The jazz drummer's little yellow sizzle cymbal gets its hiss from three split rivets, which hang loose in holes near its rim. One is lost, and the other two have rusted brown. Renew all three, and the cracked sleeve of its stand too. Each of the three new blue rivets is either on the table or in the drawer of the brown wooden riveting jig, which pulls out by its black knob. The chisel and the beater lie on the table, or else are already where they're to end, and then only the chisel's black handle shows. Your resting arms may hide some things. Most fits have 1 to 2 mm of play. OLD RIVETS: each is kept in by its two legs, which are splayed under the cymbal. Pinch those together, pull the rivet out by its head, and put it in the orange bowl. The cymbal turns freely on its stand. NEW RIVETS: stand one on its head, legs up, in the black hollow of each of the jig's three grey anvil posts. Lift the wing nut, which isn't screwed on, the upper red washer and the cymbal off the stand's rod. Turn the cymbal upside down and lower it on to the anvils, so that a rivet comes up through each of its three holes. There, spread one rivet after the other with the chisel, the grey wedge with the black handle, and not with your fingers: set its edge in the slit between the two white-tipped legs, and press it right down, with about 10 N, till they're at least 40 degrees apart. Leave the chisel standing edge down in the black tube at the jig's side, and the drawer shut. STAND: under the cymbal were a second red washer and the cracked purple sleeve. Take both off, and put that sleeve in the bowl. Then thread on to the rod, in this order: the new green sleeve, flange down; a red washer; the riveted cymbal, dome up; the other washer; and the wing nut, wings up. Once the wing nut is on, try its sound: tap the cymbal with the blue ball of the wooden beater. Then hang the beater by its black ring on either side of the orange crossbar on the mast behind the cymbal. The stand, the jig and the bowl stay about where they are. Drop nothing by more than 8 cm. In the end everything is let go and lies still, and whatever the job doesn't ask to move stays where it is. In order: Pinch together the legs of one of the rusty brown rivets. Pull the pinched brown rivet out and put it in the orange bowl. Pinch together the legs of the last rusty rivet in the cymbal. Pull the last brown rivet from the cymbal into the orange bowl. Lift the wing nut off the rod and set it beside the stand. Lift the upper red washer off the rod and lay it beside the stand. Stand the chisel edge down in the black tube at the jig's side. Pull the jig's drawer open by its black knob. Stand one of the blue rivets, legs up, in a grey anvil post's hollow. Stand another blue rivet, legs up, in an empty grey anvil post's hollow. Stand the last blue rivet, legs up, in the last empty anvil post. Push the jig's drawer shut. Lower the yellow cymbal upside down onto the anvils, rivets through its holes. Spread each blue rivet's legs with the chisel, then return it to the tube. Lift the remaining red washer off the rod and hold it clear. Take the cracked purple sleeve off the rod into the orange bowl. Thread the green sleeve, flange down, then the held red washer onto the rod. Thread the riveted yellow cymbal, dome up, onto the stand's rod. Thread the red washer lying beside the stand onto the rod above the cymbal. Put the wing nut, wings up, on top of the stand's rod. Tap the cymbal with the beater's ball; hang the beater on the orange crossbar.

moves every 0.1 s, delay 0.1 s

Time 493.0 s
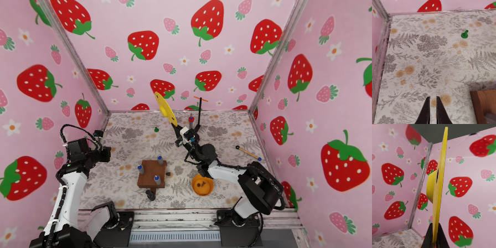C550 R483630359435452559574474562005 L398676354506566574600500492009

R489531484514500475496
R489534485514500475496
R488537484514500475496
R488539484513500474496
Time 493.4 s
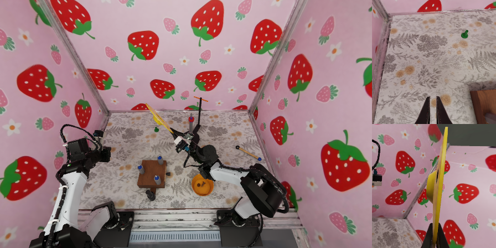C550 R480635354424459551565447554005 L398676354506566574600500492009

R488541484513500474496
R489541484513501475496
R489544483514500475496
R488547482513500475496
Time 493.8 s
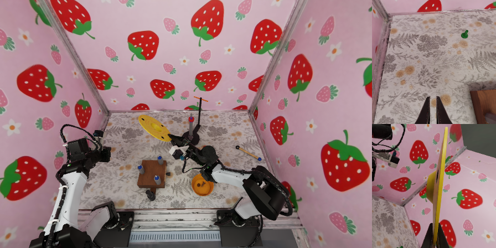C550 R478642350417469546551425542005 L398676354506566574600500492009

R489548482513500475496
R489548482513500475496
R490548482514500475496
R491550483514501475496
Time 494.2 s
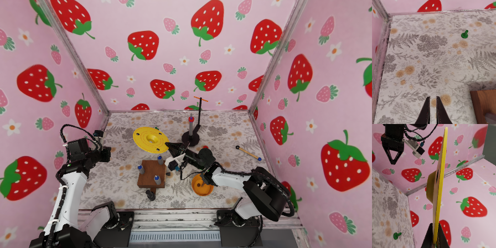C550 R474654345411484543529408527005 L398676354506566574600500492009

R492553483514501475496
R493554484514502476496
R494556487513502477496
R495555490511503479496
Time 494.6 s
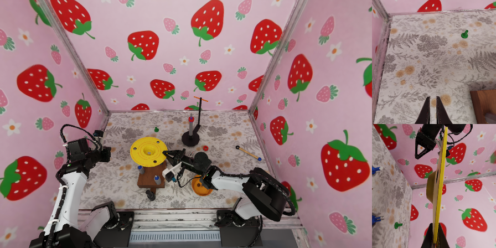C550 R471663340409495540510401512005 L398676354506566574600500492009

R496554492508503481496
R499543495504503486496
R501537497502502490496
R502533498500502494496
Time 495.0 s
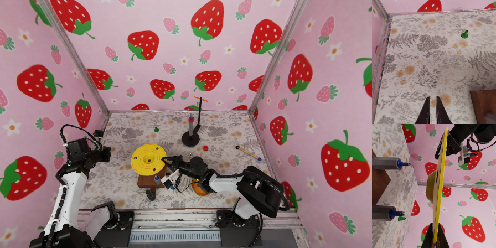C550 R469673338409506541494400500005 L398676354506566574600500492009

R501533497499501495496
R501530496498501497496
R501522495
R501517495499501500496
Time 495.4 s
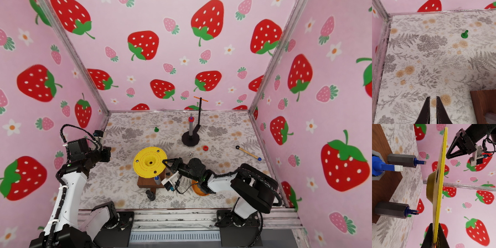C550 R469680338410511542488401500005 L398676354506566574600500492009

R501517495
R501518495499500499496
R502519495
R503516495
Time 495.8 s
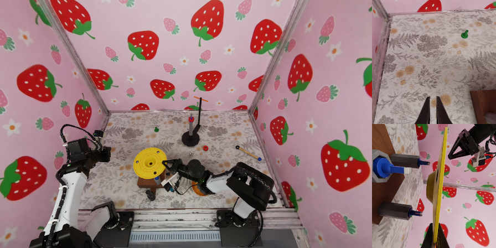C550 R469683338410511542487401498005 L398676354506566574600500492009

R503513495
R503512495
R503512495
R503513495
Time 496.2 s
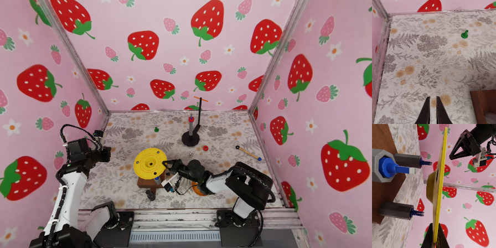C550 R469683337410510542487401498005 L398676354506566574600500492009

R502511496
R500506497
hold
R500498500
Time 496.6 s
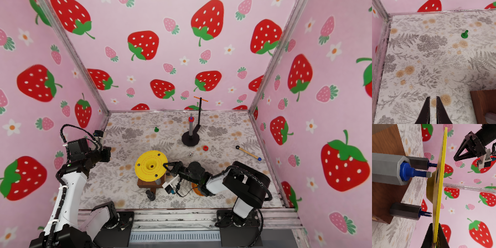C550 R469686336410512542486401499005 L398676354506566574600500492009

hold
hold
hold
hold
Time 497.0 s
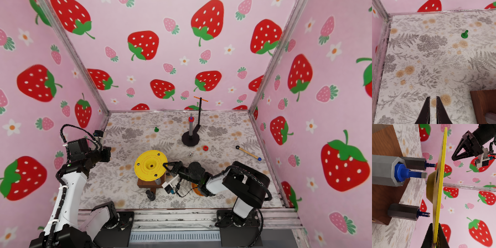C550 R469686336410511542488401500005 L398676354506566574600500492009

R500502501501501500496
R499503501501501501496
R498505502
R497505501
R498504500
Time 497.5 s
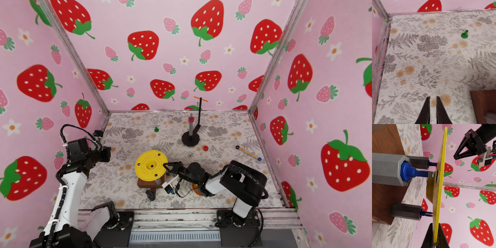C550 R469688337410511543487401500005 L398676354506566574600500492009

R499504499501499501496
R499506499500499500496
R499503499
hold
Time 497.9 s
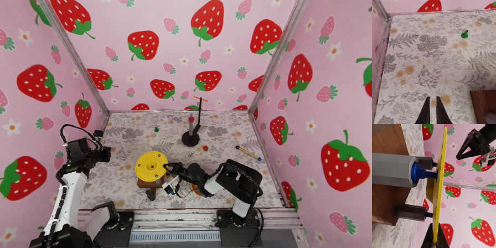C550 R469690337411512543487401501005 L398676354506566574600500492009

R499498499
R499498499
hold
hold
hold
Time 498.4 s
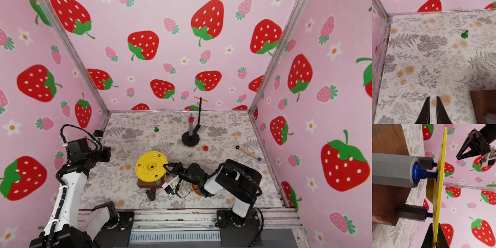C550 R469690337410512543487401500005 L398676354506566574600500492009

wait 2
R499500500501500502496
R499500500502500504496
R499504500501499503496
R500505499
